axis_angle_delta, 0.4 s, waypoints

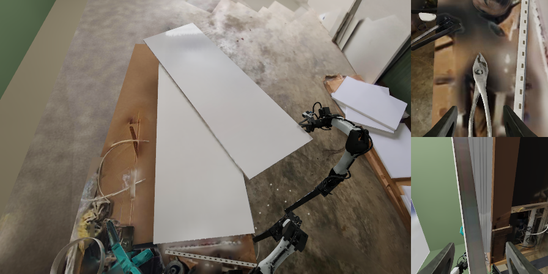R 399 -278 206, 56 79 -27, -16 -22 -96, 61. L -1 706 109, 35 48 -80, 82 -57 1, 54. Camera 127 753 1402, 42 -31 -85, -59 -81 0

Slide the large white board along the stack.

right position: 0.7 1.8 0.5; rotation: 0.50 -0.09 0.86 3.6; gripper: 1.8
left position: 0.0 0.0 0.0; gripper: 5.5
